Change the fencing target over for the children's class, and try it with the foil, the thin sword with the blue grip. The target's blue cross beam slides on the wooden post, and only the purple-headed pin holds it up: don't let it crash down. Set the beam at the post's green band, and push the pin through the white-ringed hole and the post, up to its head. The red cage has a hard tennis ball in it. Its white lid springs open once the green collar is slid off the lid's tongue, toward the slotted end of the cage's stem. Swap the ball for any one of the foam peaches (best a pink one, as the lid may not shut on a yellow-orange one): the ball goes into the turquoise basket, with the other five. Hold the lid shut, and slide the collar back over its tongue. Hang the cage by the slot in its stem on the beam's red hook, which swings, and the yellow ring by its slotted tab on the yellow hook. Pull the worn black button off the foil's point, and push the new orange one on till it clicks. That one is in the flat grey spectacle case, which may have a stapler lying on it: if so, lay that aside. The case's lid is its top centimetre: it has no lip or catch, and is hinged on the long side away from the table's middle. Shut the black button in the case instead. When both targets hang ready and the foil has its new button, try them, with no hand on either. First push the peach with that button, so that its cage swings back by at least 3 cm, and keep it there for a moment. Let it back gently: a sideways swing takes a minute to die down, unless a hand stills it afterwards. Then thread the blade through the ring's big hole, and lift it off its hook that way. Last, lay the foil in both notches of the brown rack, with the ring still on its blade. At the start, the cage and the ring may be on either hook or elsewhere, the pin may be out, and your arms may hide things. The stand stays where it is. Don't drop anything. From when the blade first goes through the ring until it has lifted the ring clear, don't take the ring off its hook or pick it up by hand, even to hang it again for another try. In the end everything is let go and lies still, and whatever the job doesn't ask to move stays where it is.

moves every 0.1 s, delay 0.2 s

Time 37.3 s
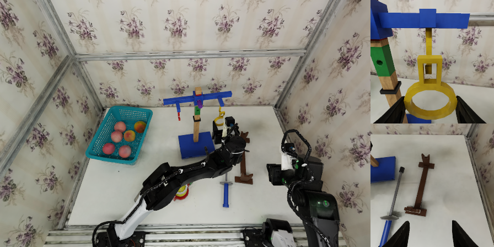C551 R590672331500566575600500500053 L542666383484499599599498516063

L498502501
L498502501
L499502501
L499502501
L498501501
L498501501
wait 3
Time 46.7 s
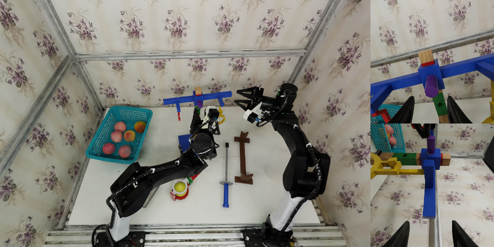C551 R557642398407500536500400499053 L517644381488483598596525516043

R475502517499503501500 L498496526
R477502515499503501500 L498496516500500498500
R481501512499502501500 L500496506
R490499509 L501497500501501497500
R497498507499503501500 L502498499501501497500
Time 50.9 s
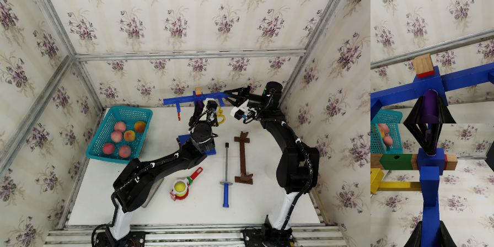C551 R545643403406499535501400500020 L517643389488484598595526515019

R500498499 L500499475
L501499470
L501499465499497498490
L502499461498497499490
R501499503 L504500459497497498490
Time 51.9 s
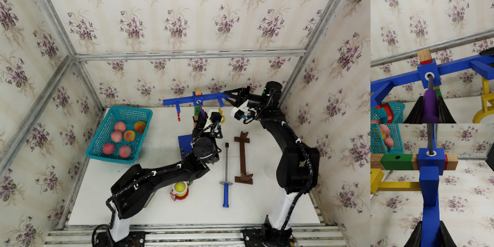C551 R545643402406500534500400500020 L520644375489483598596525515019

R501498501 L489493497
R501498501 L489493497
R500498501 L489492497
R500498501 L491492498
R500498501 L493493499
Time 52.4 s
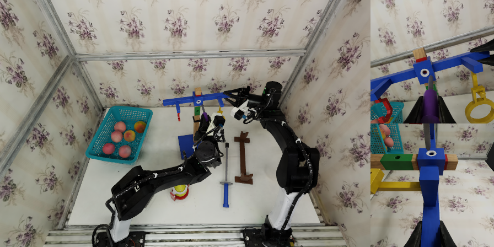C551 R545643402406500534500400500020 L521645373490484598595527514019

R501498501 L496497500
R500498501
L500503501
L500503501
L501502501
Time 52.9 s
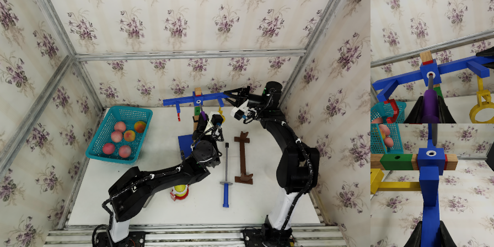C551 R545643402406500534501400500020 L519643372488483598596525516019

hold
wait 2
R501506501502500500490 L500507499501500499490
R501512501505500500490 L499513497502500497490
R500521501505500500490 L500522496502500497490
R499525501505500499490 L502527496
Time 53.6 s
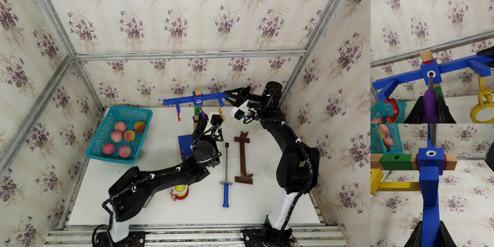C551 R545644402406499535501400500020 L519643372488483598596525516019

R499526501504500499490 L504531496
R500526501504500499490 L508537497
R500529501502500499490 L510543498498501503490
R500531501500500499490 L512544499496501505490
R500522501 L511534498497501505490
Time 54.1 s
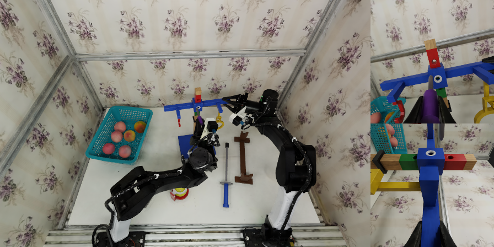C551 R545654402406499535501400500020 L517650371486481597596521518019

R500514501 L510522498498502503490
R500508501 L509515497
R500507501 L509513498
R500507501 L509513498
R500507501 L510512498
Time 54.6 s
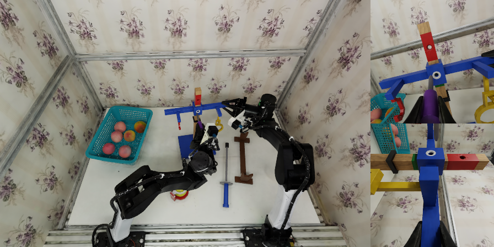C551 R545659402406499535501400500020 L517657371486483598595524518019

R500506501 L509512498
R500505501 L507511500
R500503501 L503506500
R500502501
hold
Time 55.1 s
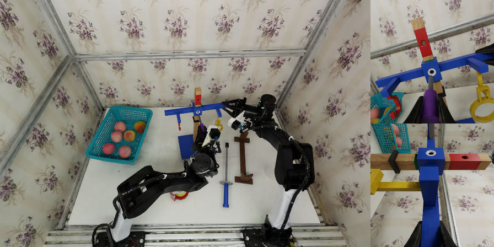C551 R545660402406499535501400500020 L519660371488484598595526516019

hold
hold
hold
hold
hold
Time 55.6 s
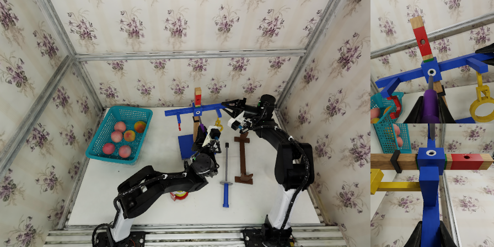C551 R545661402406500535501400500020 L519660371488484598595526516019

L501503503497499501490
L502508506493499503490
L502505508493499502490
L501498510494499500490
L498488511498498497490
L494482512501497495490
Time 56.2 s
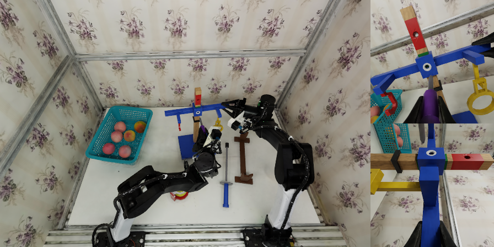C551 R545661402406500535500400500020 L521664371490489599594530513019

L492483510502497496490
L493486507502498497490
L496488505
L497488503
L497488503
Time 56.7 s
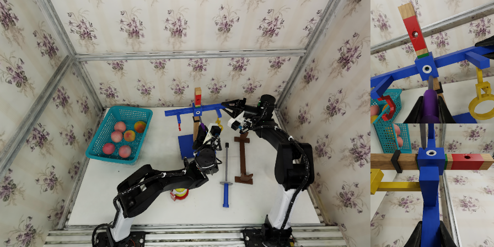C551 R545661402406500535500400500020 L520663374488490599595529514019

L497488503
L497489503
L497491502
L498494501
L499496500
L500496499
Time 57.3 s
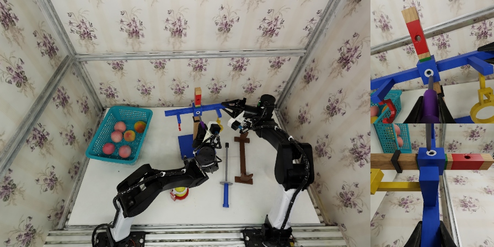C551 R545661402406500535500400500020 L520662375487489599595527515019

L500496499
L499497499
L499497499
L499497499
L499497499
L499497499
L499498499
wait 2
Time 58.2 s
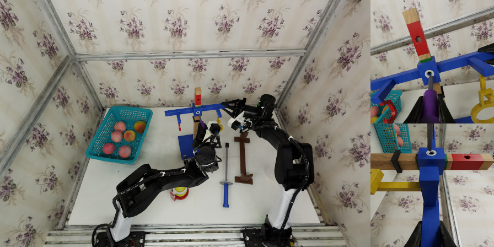C551 R545661402406500535500400500020 L519661375487489599595527516019

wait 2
L501501501
L500502503
L500501504
L499502505
L499502506
L499501506
L499501506
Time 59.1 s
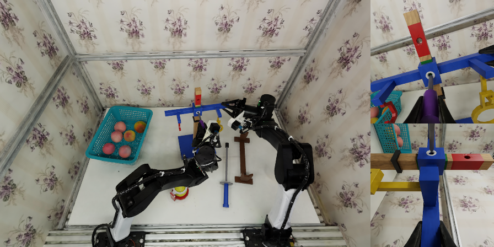C551 R545661402406500535500400500020 L519660375487489599595527515019

L499501506
L499501505
L500501504
L501501503
L501501502
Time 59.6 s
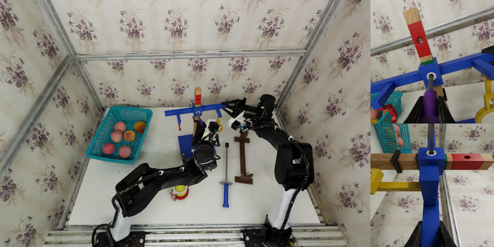C551 R545661402406500535500400500020 L518660377487489599595528516019

L501501502
L501501502
L501501502
L501502502
L500503501
L500503501
L500503501
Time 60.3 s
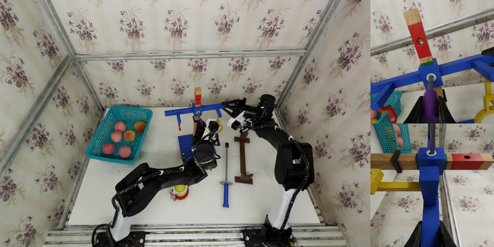C551 R545661402406500535500400500020 L518660377487489599595527515019

L500502501
L500502501
L501502501
L500502501
L500502501
L501502501
L501502501
L501502500
L501502500
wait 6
L500501502
L500501505
L500501507
L499501509
L499501509
L500501510
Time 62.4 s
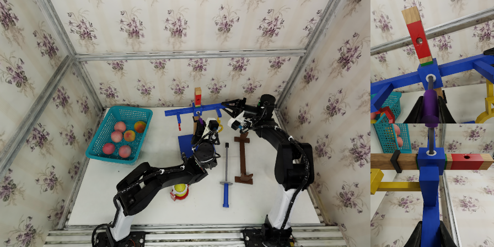C551 R545661402406500535500400500020 L518660379487489598595526516019

L500501509
L500501509
L500501509
L500501508
L500501509
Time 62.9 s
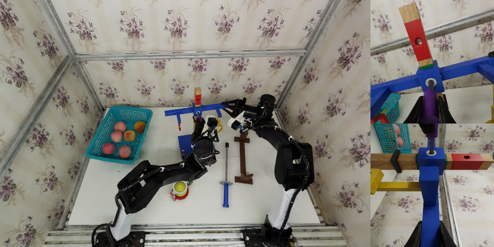C551 R545661402406500535500400500020 L518660382486488598595526516019

L500501509
L500501509
L500501509
L500501509
L500501509
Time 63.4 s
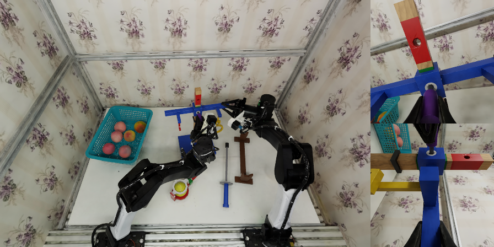C551 R545660402406500535500400500020 L517660385486488598595526516019

L499501509
L498500509
L498500509
L499500506
L499500504
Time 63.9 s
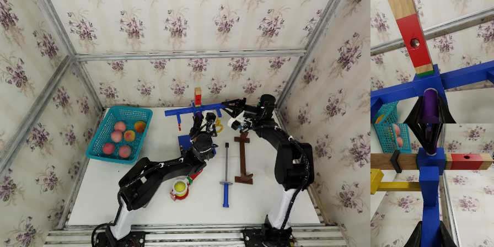C551 R545660402406500535500400500020 L517660388487488598595526516019

L499500503
L499500504
L499500504
L499500504
L499500503
L499500503
R499500498500499500531 L498499503500499500523
R499500497500498500531 L496499503501498500523
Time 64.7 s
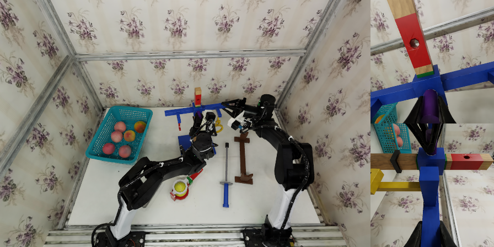C551 R545660402406500535501400500020 L516660389487489598595526516019

R509501490502496499521 L497499489501497499517
R517502482503494498500 L500502474500497499500
R524504480503494498500 L506513465496499503500
R526504477502494498500 L510522461492500507500
R513503477503493498500 L506522463486504506514
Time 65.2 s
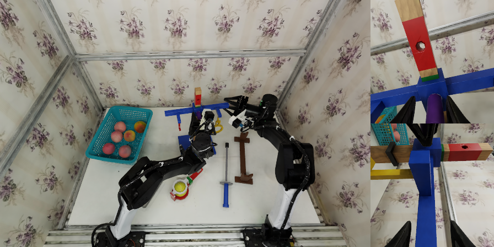C551 R549660405408499540502400503049 L516660388485488598595524518040

R502502479503492498500 L498518468481505503514
R495502480503491498500 L489519466472507502508
R492503480503490498500 L486525462466508503500
R492504480503490498500 L486539455458510507500
R493504480503491498500 L486548452454511512500
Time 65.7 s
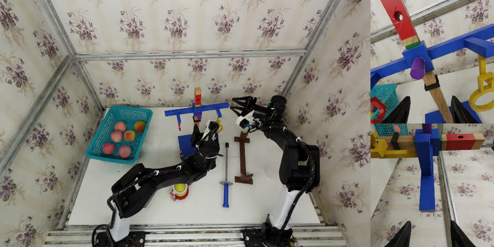C551 R556660404410499543503400503049 L519669377493507599595532505053

R493504481502491498500 L485551447452512514500
R493503483503492498500 L480550443451512515500
R494501487503493498500 L477544441452511514500
R496501491502495499500 L477536442454511512500
R497502495500497499500 L478531445456511510500
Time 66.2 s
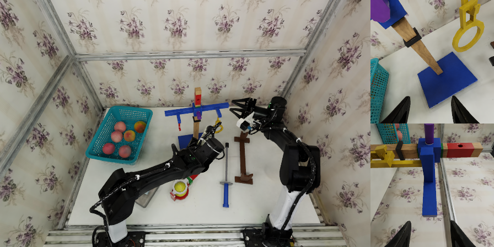C551 R555660401408499539502400501049 L516683364503557582589536472053

R498503498 L479532449458510510500
R499502500 L481535451458510510500
L484538452458511511500
L484541454459512511500
L484540456460513511500
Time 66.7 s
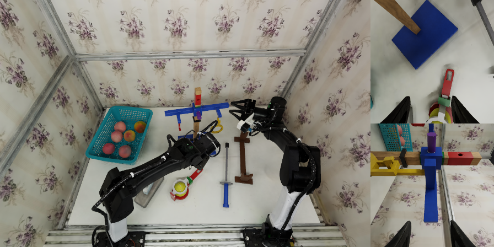C551 R554661399406500535500400500049 L512691349506589545582521447053

L486538462465512509500
L489537469470512508500
L489534477479509508500
L487532483485507508500
L488520487491505507500
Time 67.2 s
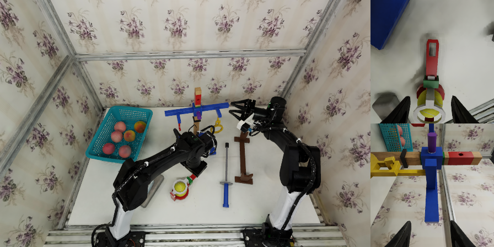C551 R554661399406500535500400501049 L510706340501600504575502434053

L489512488494504506500
L489507489496503505500
L489507489496502505500
L488507489497502506500
L488507490497502506500
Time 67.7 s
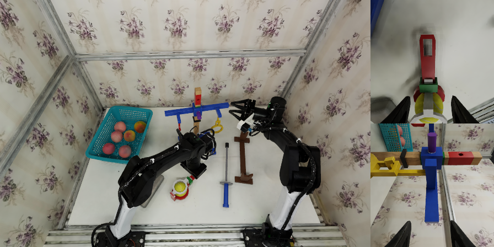C551 R554661399406500535500400501049 L510711339500600497573498431053

L490505491497502505500
L493502493498502504500
L495500495
L497500497
L498499499
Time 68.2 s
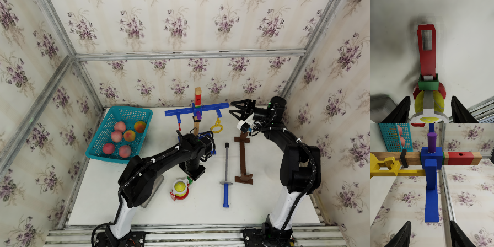C551 R554661399406500535500400501049 L508712337496600494572498430053

hold
hold
hold
hold
hold
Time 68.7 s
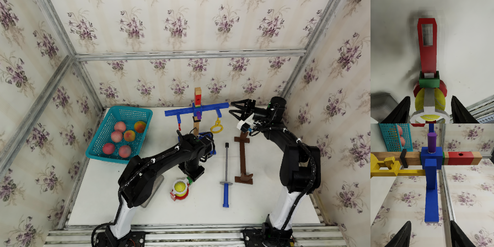C551 R554661399406500535500400501049 L507713337495600493572499430053

L504509504502499498500
L506518506504499496500
L504528505503499497500
L502531504503499498500
L500526502502499499500
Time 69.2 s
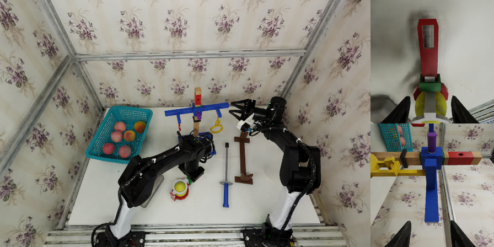C551 R554661399406500535500400501049 L506716336494600494572500430053

L497525499500499500500
L498518499
L501512500
L503507502
L503506502
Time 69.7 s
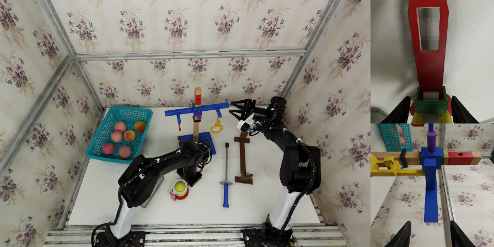C551 R554661399406500535500400501049 L504724335493600493572500430053

L502505501
L502505500
L501505500
L501504500
L501502500
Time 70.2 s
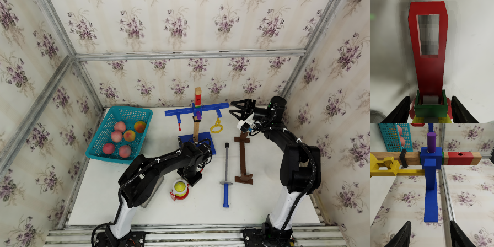C551 R554661399406500535500400501049 L505725336494600494572500430053

hold
hold
hold
L500499499500500500476
L500499500500500500476
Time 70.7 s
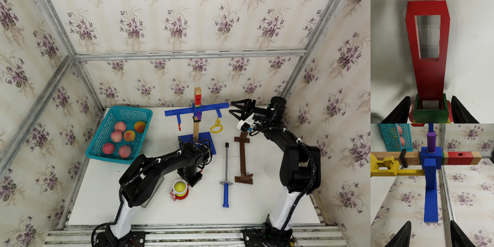C551 R554661399406500535500400501049 L505726336494600494572500430053

L500499500500500500486
hold
hold
hold
L500499500500500500506
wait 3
L499496499499501501500
L499492498498502501500
L501493500498502502500
L503496503498502502500
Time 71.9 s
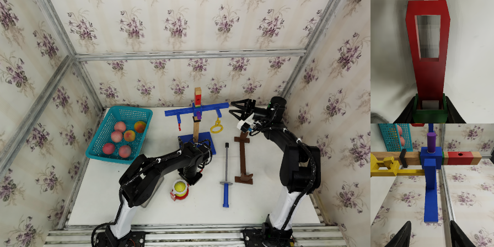C551 R554661399406500535500400501049 L505726336494600494572500430034

L507498508
L510497512
L514496514
L513497514
L514497515
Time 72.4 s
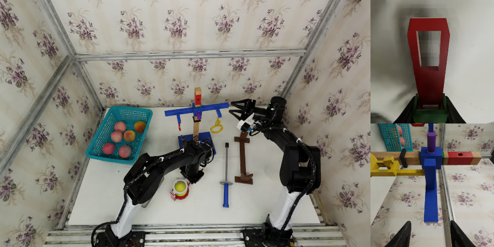C551 R554661399406500535500400501049 L507726337492599492572500430034

L514498515
L511502513501501499500
L507506509502500498500
L501505504
L501504504
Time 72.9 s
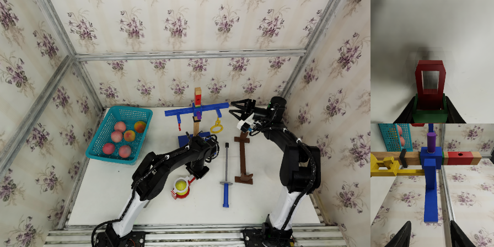C551 R554661399406500535500400501049 L513726343493599493571500430034

L500503503
L500502503
L500502502
L500502502
L499502502
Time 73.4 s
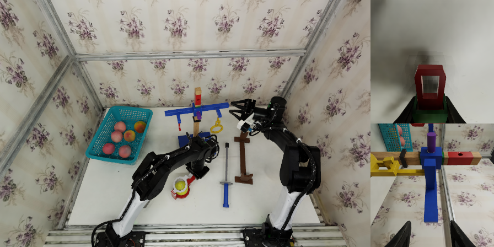C551 R554661399406500535500400501049 L513727343494600493571500430034

L499501502
hold
hold
hold
L495499498498500502519
